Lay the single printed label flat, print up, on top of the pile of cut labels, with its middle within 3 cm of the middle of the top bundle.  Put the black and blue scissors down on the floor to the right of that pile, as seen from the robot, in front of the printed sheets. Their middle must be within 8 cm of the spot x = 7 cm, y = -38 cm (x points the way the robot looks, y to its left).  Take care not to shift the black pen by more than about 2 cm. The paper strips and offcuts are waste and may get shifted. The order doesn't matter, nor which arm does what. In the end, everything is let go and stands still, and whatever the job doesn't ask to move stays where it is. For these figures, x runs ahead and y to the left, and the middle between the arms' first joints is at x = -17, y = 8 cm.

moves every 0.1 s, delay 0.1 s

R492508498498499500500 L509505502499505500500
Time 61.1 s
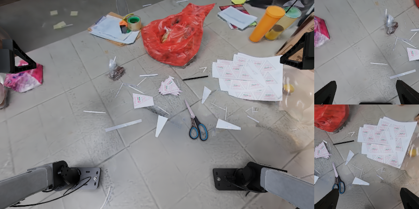C565 R589559306505587549600495500092 L407563307495591541600503504092

R484516496496498500500 L518509503499509500500
R475524493493497500500 L529516505498515500500
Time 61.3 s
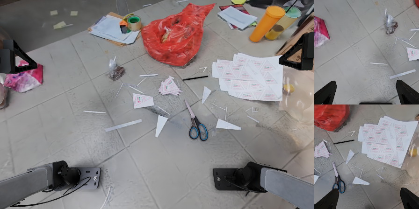C565 R588561306504588547600495502092 L408563308496591540600503503092

R472524492494498500500 L534517506498518500500
R476519492496500500500 L531514505499517500500
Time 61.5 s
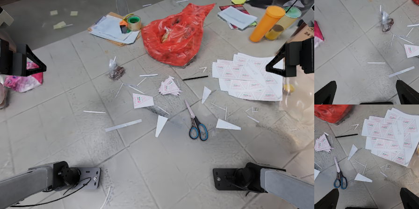C565 R582568305501591540600496507092 L414567309500592538600503493092

R477519492497501499493 L532514505499518500500
R476522492496501499493 L534517506499519500500
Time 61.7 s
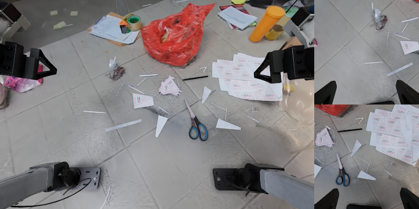C565 R578572303500593537599496509089 L418569310503593538599503484092

R479520492496502499500 L532516505498518500500
R479522493496502499500 L532518505498518500500
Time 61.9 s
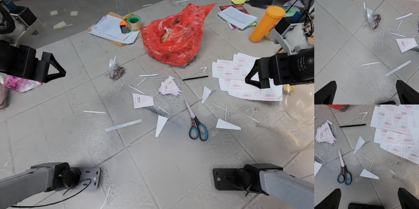C565 R573576302500594533599496512086 L424572311506593536597503475092

R477524494496501499500 L533519506498519500500
R479522494496501499500 L531519505498517500500
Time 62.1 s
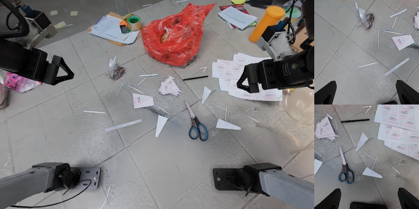C565 R570580301500595531599496513086 L427574312508593535595504469092

R480524494495501499495 L532520505497518500500
R478527495495501499495 L534521506497519500500
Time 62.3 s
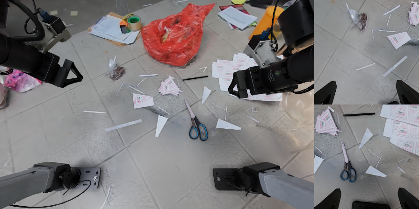C565 R565584300500596527599496515084 L433577313511594533591503459092

R480528495494501499500 L531520505498518500500
R480530495493501499500 L532521504498519501500
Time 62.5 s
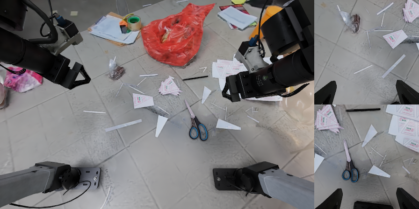C565 R562588299500597524599496517082 L437580314513594531588503452092

R479532496493501499500 L533521504498520501500
R481530496494500499500 L531520504498518501500
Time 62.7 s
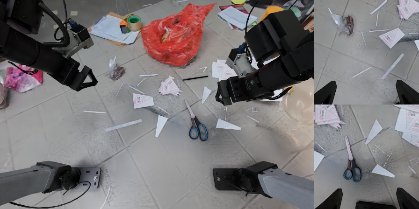C565 R558594298500598519598497518082 L443583315516595528582504442092

R481532495493500498494 L531522503497518501500
R480534495493500499494 L532523503498519501500
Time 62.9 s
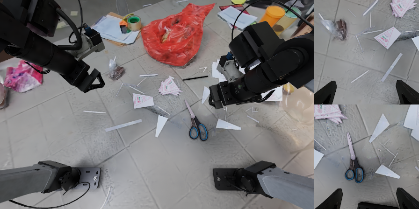C565 R556598297500599516598497520080 L447586316517595526578504437092

R482532495494500499500 L530521503498518500500
R484534494493500499500 L530524502497519501500
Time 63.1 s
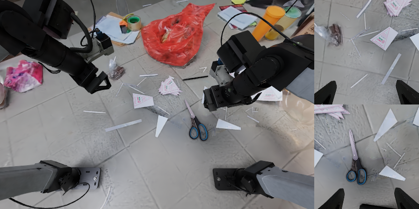C565 R552605297501599511598496521076 L453590317518596523570504429092

R483535494492499499500 L532525503498520501500
R484534494492499499500 L530523502498519500500
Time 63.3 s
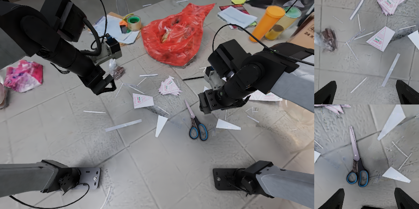C565 R550610296502600509597496523076 L457594318519596520564503423092

R486537494492498499494 L529524502498519500500
R487538494492498500494 L530525502498520501500
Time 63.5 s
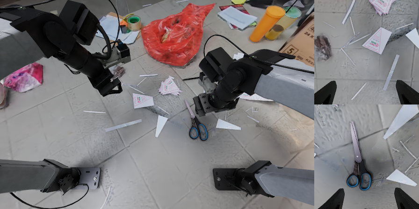C565 R548615296503600505597496524075 L460597319520596518558503419092

R489535494492498499500 L529523502499519501500
R492530493494499500500 L530525503499521501500
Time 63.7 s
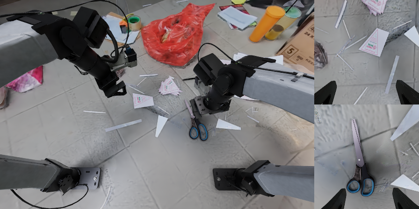C565 R547621296504600501597496525071 L464601319520597514551502414092

R493525496 L531525506500522500500
R495518496 L528520506501519499500
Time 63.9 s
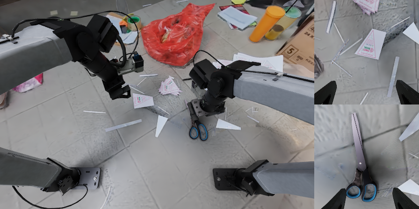C565 R546626295504600499596496526071 L468606319519598511542502409092

R496511496 L528521506501520499500
R497505496 L528521507502521499500
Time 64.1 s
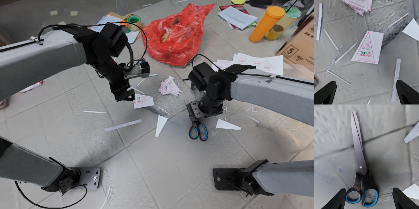C565 R546628295504600498596497526071 L472612320519598507532501405092

R496503498 L526519507502519499500
R496503498 L522520505501518499500
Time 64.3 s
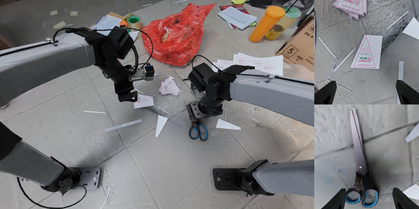C565 R546628295504600498596497526071 L475616320518598505525501403092

R496503498 L519516506502516498500
R496503498 L518514507503515497500
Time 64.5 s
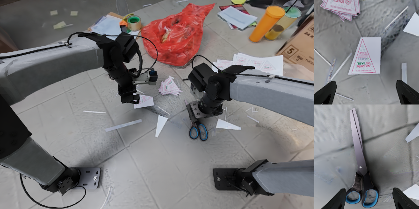C565 R545628295504600498596497526071 L477620320518598503517500402092

R498502498 L516513505502513498500
R499502498 L515510503501511498500
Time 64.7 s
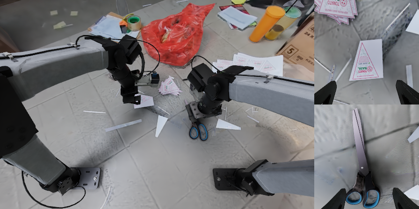C565 R545629295504600498596497526071 L479623321518598503510501401092

L513506503501509498500
L512504505502506497500
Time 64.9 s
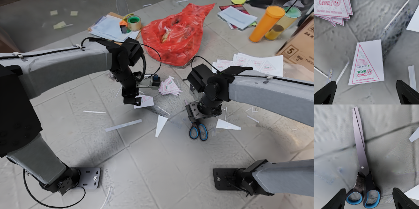C565 R545629294503600498597497526071 L479625321517599501507500400092

L512503506502504496500
L511505504501503497500
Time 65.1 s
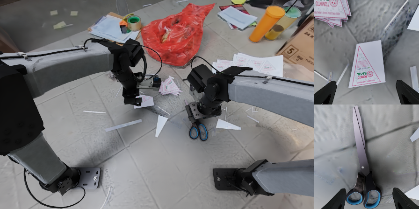C565 R545629294503600497597497526071 L480626322518598502505501400092

L510508502500503497500
L509510501500503498500
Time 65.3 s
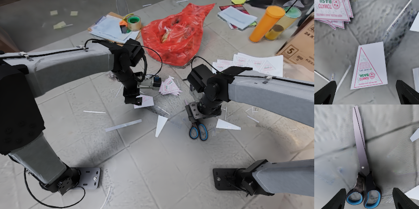C565 R545629294503600497597497526071 L480627322518598503505502400092

L508508499500503498500
L506507497499502499500
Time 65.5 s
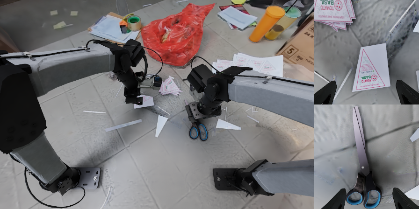C565 R545629294503600497597497526071 L481627323519598504504503400092

L505506496
L505506495498502499500
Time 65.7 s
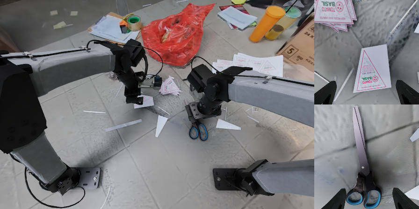C565 R545629294503600497597497526071 L481627323519598504504503400092

L505506495498502499500
L505506495498502499500
L504505496
L502504497
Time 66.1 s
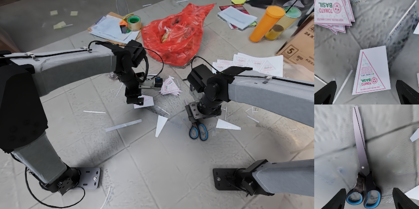C565 R545629294503600497597497526071 L482628323519598503503502400092

L501501499
hold
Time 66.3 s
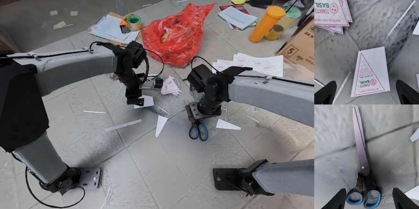C565 R545629294503600497597497526071 L482629322520598502503502400092

hold
hold
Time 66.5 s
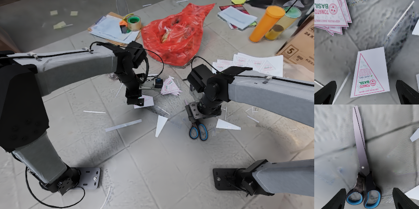C565 R545629294503600497597497526071 L482629322520598502503501400092

R498505501 L506504499
R495510502 L512509498500501500500
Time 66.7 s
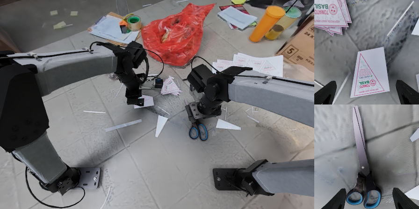C565 R545629295503600498597497526071 L483629322520598502502502400092

R496514501 L514515497
R498515499 L511518498500501500500
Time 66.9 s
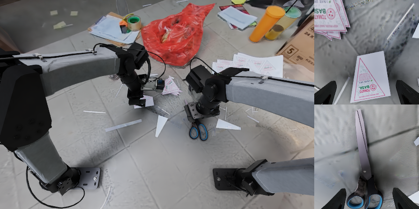C565 R543632295503600498596498527071 L486631321521598502500502400092

R500512499 L505518499
R500509499 L500518499
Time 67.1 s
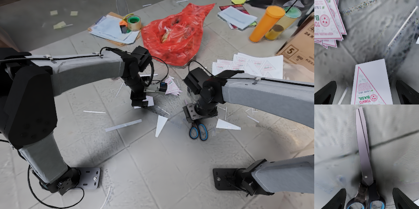C565 R543634295503600498596497527071 L487634322521598502498503400092

R500505500500501499495 L498511499499498501495
R500502500500501499495 L498506499499498501495
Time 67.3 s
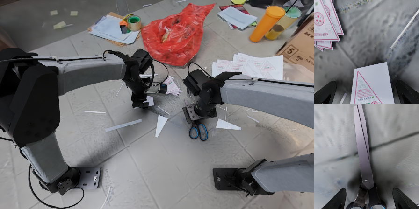C565 R543635295503600498596497527068 L488636321522598502498503400090

R500501500500501500494 L497506499499498502494
R500500500500501500494 L497506499499498502494
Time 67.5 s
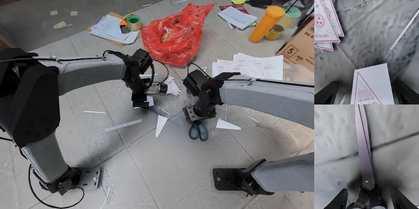C565 R543636295503600497596497527064 L488636321522597502498503400087

R500500500500501500494 L497506499499498502494
R501500500500501500494 L496506499499498502494
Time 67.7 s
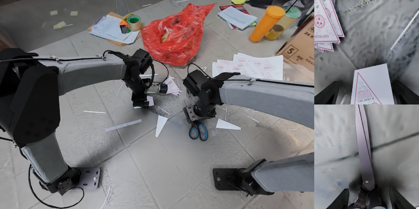C565 R543636295503600498596497527061 L488636322522597502498503400083

R501500500500500500494 L496506498499498503494
R501500500500500500494 L496506499499498503494
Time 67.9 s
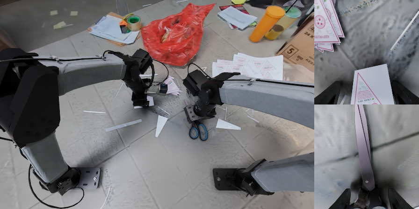C565 R543636295503600497596497526055 L488636322523597502498503400078

R500500501500500500494 L496506499499498503494
R500500501500500500494 L496506499499498503494
